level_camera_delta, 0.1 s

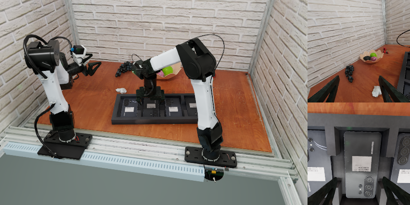R -18 648 880, -1 97 25, 100 0 5, 87. L -300 477 1023, 73 -10 68, 68 24 -69, 76. Camera 701, 0 59 81, 100 0 0

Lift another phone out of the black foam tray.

R503506502500501498499 L500500500500500500501
